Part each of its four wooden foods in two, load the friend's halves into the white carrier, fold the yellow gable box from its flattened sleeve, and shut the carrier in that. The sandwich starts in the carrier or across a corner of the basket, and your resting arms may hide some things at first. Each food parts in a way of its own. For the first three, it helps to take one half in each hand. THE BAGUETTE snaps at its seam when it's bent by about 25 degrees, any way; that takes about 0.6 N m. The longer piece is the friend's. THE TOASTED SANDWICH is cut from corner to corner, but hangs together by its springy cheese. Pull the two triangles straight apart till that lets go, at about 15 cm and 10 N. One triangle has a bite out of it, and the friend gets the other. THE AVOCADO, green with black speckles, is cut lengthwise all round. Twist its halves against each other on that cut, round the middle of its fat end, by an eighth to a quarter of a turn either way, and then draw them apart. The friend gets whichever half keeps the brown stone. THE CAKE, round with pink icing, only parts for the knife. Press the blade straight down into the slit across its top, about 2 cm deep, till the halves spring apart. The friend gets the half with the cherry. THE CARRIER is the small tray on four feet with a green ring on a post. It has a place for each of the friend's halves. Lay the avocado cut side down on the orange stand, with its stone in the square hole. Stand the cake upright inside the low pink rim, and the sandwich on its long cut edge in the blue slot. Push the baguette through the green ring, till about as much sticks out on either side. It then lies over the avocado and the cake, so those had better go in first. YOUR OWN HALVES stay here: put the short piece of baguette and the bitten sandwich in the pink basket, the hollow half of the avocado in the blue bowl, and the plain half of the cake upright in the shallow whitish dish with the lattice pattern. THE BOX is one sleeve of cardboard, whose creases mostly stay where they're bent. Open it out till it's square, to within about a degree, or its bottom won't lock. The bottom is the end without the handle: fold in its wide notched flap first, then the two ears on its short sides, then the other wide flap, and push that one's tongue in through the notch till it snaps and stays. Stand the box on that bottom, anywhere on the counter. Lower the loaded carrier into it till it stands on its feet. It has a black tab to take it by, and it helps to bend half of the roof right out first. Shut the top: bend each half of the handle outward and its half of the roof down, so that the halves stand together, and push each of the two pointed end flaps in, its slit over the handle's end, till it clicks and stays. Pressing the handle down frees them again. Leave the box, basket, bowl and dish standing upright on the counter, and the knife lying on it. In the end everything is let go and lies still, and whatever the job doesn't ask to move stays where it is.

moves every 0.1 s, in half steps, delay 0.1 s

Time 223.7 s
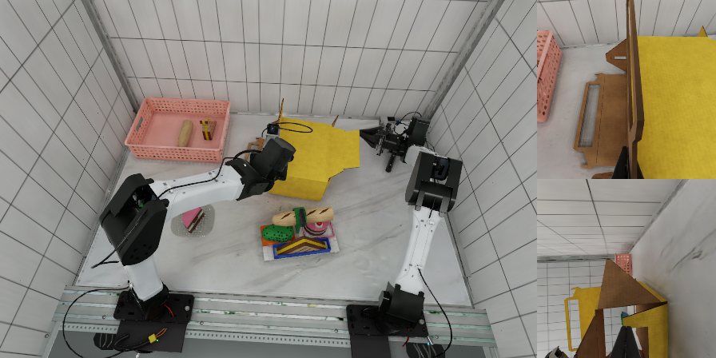C556 R579694436415513551512599493000 L503673392515557581598500482003

R481502523
R481502523504498500500
R483500519
R487500515
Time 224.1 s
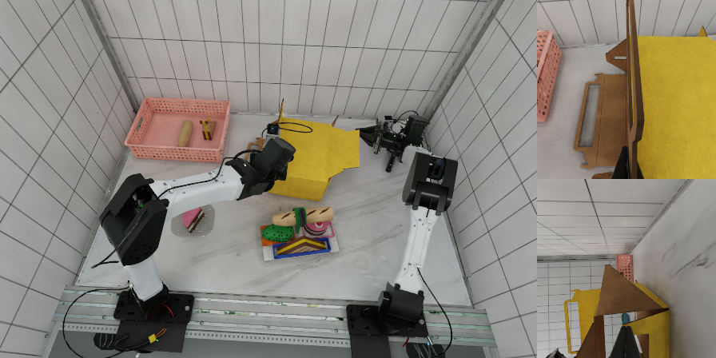C556 R577694439414512550511599495000 L503673392515557581598500482003

R488502507
R490506505
R490506505
R490506505
R490506505
R490506505
